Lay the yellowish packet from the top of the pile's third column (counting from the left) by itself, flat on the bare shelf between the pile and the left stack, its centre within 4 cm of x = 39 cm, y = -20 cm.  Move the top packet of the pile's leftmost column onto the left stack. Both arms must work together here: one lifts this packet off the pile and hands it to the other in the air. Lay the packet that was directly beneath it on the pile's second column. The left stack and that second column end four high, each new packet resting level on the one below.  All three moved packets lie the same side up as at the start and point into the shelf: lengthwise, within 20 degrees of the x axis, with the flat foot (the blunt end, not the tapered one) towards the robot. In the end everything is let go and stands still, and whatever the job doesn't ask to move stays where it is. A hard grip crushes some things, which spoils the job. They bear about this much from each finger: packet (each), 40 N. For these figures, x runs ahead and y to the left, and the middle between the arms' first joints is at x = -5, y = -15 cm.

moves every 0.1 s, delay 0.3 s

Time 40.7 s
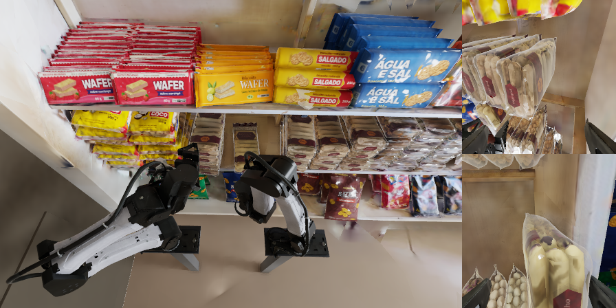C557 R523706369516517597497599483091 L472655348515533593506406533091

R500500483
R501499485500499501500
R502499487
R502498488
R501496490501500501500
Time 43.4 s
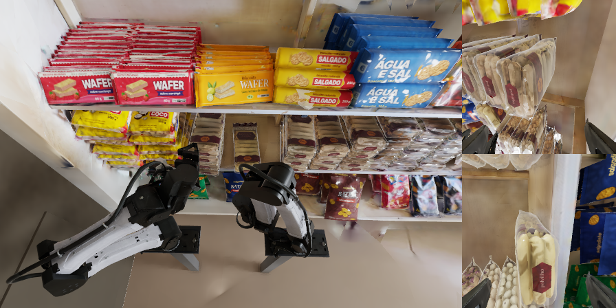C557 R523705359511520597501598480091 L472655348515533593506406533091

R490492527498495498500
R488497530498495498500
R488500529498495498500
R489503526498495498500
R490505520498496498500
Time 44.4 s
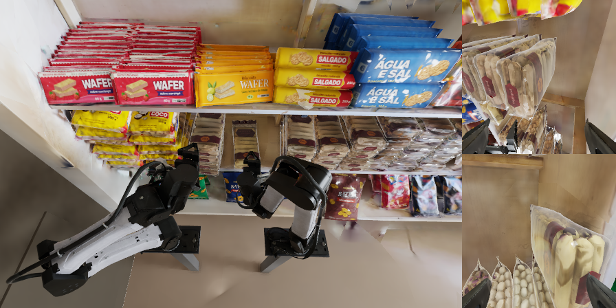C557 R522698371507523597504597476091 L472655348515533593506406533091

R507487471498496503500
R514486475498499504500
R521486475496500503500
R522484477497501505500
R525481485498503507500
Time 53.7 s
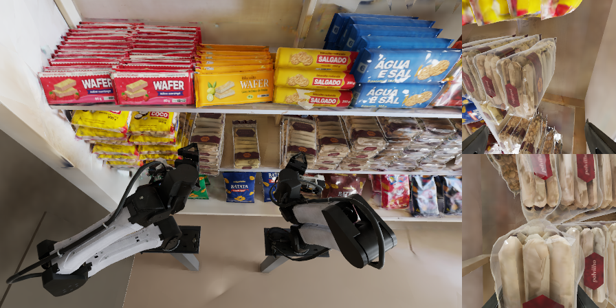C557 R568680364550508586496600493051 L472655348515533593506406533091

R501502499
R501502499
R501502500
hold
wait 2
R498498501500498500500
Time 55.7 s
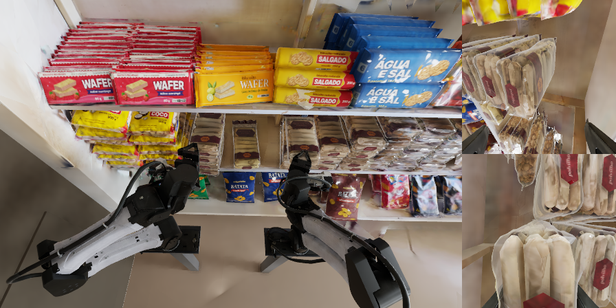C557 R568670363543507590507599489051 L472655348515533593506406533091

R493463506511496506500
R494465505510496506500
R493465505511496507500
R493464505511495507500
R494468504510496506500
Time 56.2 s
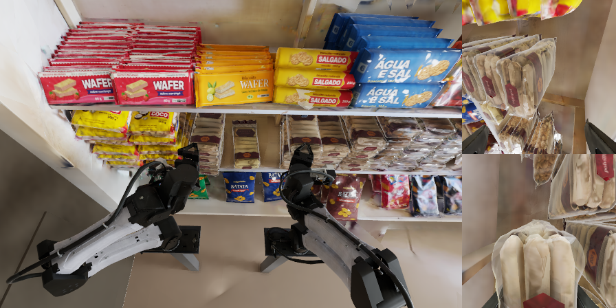C557 R568665364542505591507599491051 L472655348515533593506406533091

R496478503508497505500
R498490502504498503500
R499497501
hold
hold
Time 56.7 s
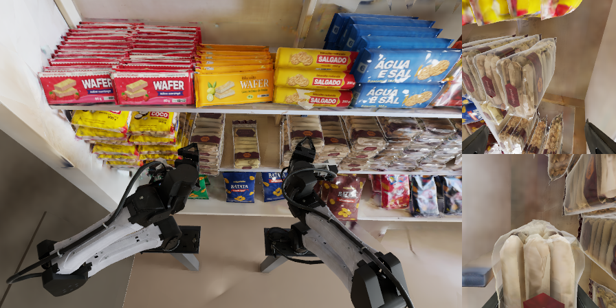C557 R566656365539498592503600500051 L472655348515533593506406533091

hold
hold
hold
hold
hold
hold
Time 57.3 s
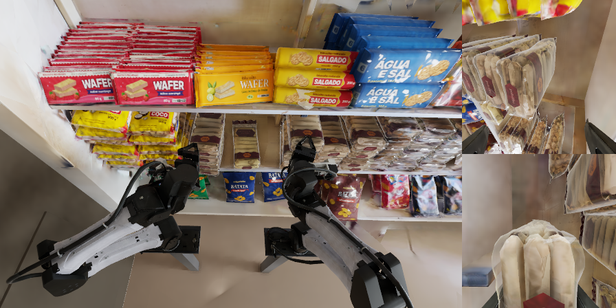C557 R566656366538498592502600501051 L472655348515533593506406533091

R509500500
R517500500500499500500
R521500501500497501500
R517500502501494501500
R513502504500491500500
R511503504500490500500
R510505504499490500500
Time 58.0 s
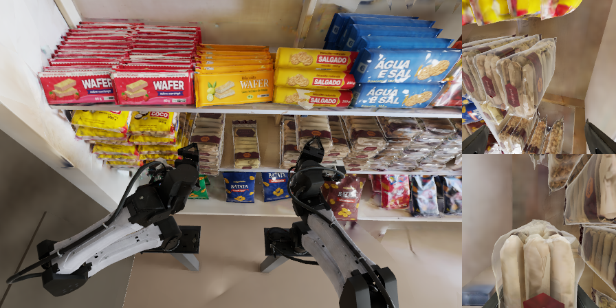C557 R575655365542498591502600501051 L472655348515533593506406533091

R508505504499489500500
R509506505499489500500
R510505505499489500500
R510506506499489501500
R510504505499489501500
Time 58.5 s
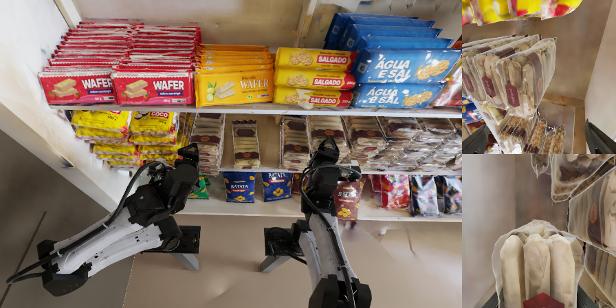C557 R584654364539497592501600503051 L472655348515533593506406533091

R512502505500489500500
R514499505501489500500
R515499505501489500500
R514502505500489500500
R511509505499491500500
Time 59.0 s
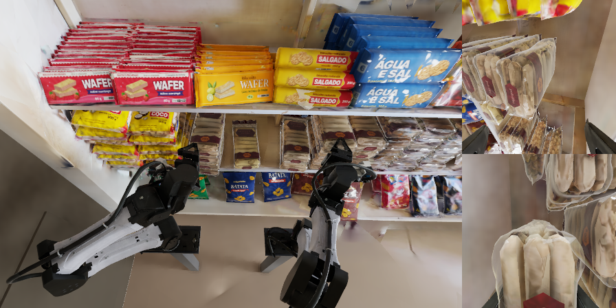C557 R596656364535499594500600501051 L472655348515533593506406533091

R509517505498492501500
R504520503498494500500
R502525502497496501500
R498527500496497501500
R498533498494498502500
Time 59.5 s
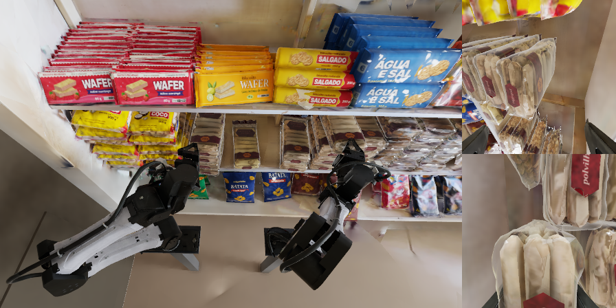C557 R604659365529500596499600500051 L472655348515533593506406533091

R497533496494500502500
R497531496494500502500
R497524496495500501540
R496521496496500501540
R496521495496500501522
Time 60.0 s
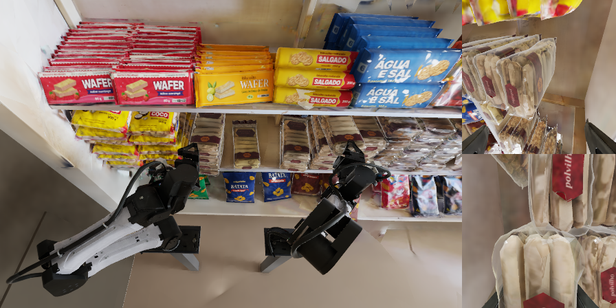C557 R605663366526501596498600499051 L472655348515533593506406533091

R496521495496500501500
R496523495495500502500
R496523495495500502500
R497519496496500502500
R498518498497500501500
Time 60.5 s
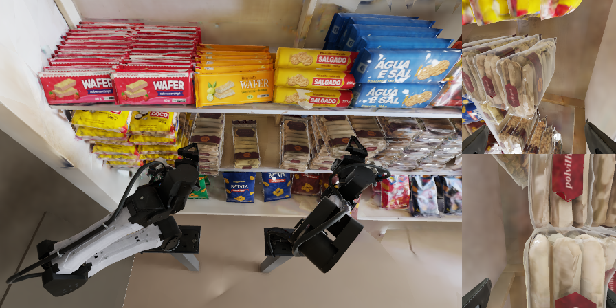C557 R605664366526501596499600499091 L472655348515533593506406533091

R498516499
R500512491
R502507483498499501500
R501502477499497500500
R498499478499495500500
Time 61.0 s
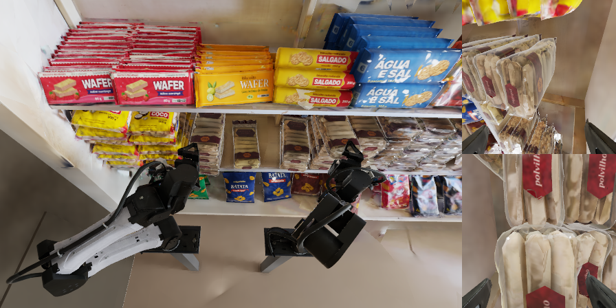C557 R604670364527504596497600496091 L472655348515533593506406533091

R494501482499494500500
R492501490500494500500
R492501492500494500500
R494502492499495501500
R495502491499496500500
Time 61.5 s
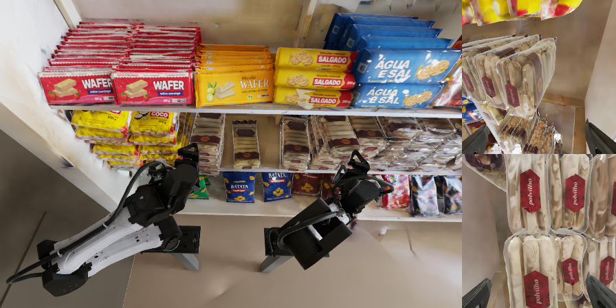C557 R607670356527505596497600495091 L472655348515533593506406533091

R495501492500497500500
R495501492500497500500
R496502491499497501500
R496502493499497501500
R496501497500497500500
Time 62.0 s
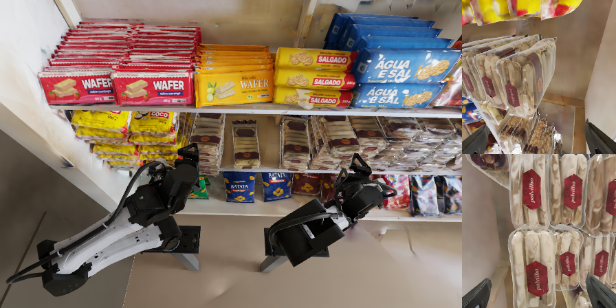C557 R606670352525505597498600495091 L472655348515533593506406533091

R495500499
R497501500
R497502500
R498502500
R499502500
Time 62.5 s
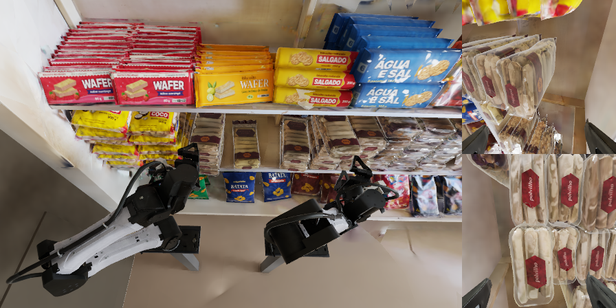C557 R606670350523505597497600495091 L472655348515533593506406533091

R499500500
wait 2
R502491501499498500500
R504482503498496500500
R507465506499494498500
R510448508501492493500
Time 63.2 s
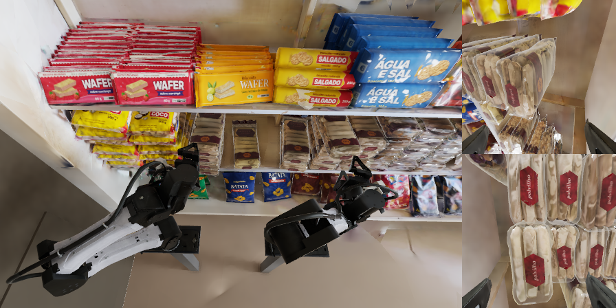C557 R605672350521507597495600494091 L472655348515533593506406533091

R507454514501493493500
R503463520501494493500
R500477525501497495500
R499485529501499497500
R502488530501502498500
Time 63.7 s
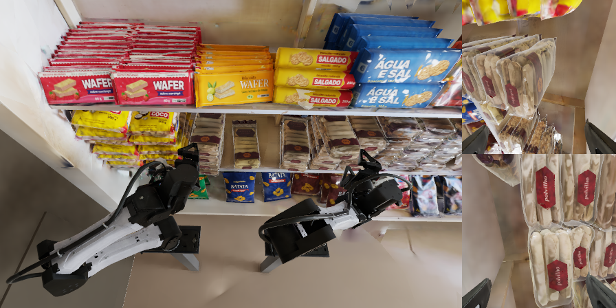C557 R607661353514510599495599491091 L472655348515533593506406533091

R505488530501504499500
R506484528502504498500
R507485525502504499500
R507485519502504499500
R507485514502504499500
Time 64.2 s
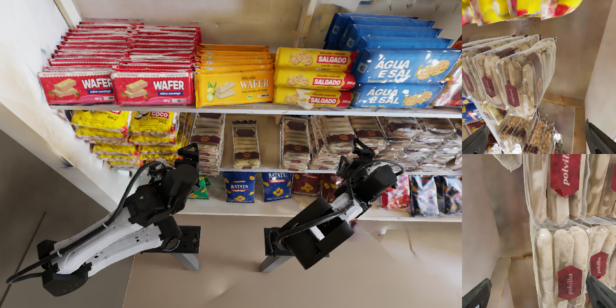C557 R605662363509511599496599489091 L472655348515533593506406533091

R506483501500504499500
R504482490498504499500
R502479482497504498500
R503474481498503494500
R503474483499501493500
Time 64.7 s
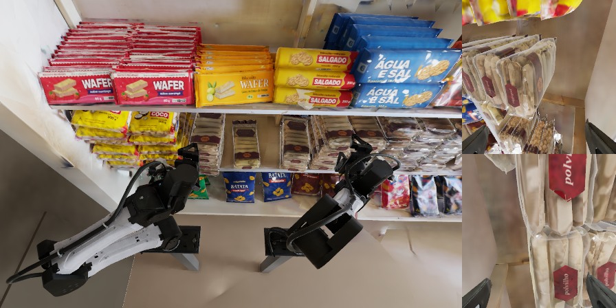C557 R605664367511515598493599486091 L472655348515533593506406533091

R502476487499500493500
R501478492500499493500
R501478494501499493500
R501480494501499494500
R500480493501499495500
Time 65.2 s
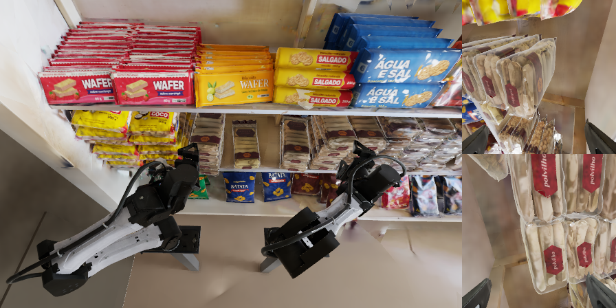C557 R604662358515524596489597478091 L472655348515533593506406533091

R500480493501499495500
R500479494500499495500
R501480495501499495500
R501479498502499494500
R501481499502499495500
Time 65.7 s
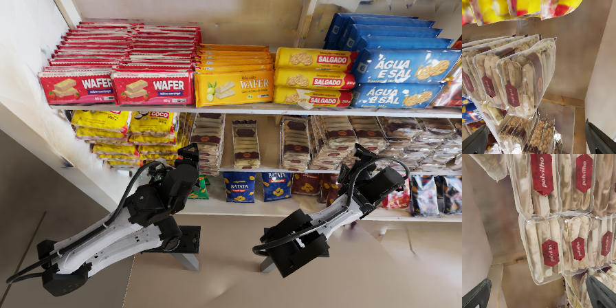C557 R604662355515527595489596475091 L472655348515533593506406533091

R501482501502500496500
R502482501502500496500
R502482501502500496500
R502483501502500496500
R501487501502500497500
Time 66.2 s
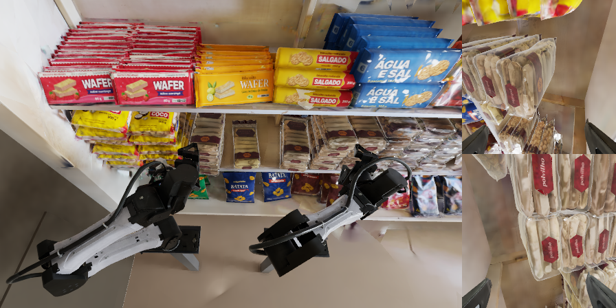C557 R604661354515527595491596474091 L472655348515533593506406533091

R501493500
R501497500
R500498500
hold
hold
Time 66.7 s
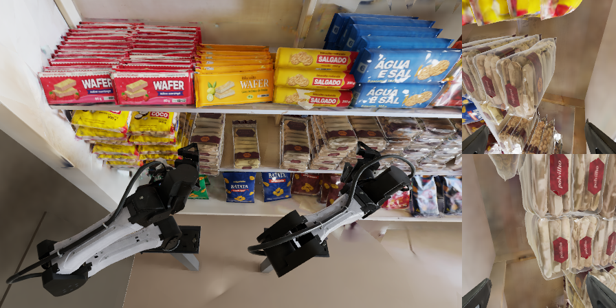C557 R604657354516525596494597476091 L472655348515533593506406533091

hold
hold
hold
hold
hold
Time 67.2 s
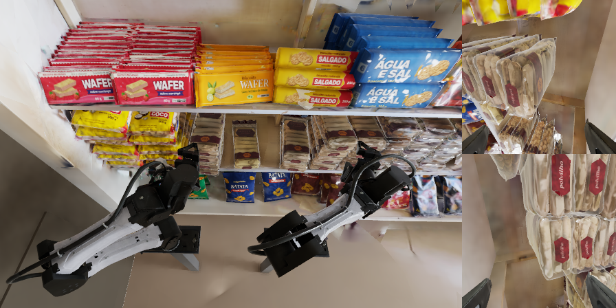C557 R604657354516525596494597476091 L472655348515533593506406533091

hold
hold
hold
hold
hold
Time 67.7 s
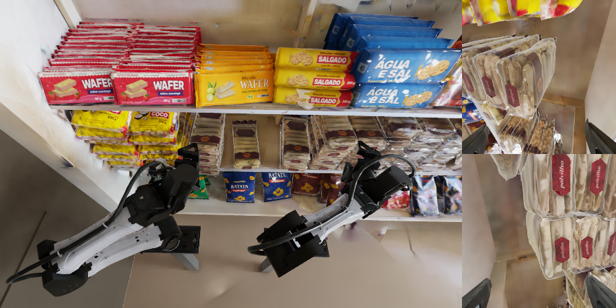C557 R604657354515525596494597476091 L472655348515533593506406533091

done
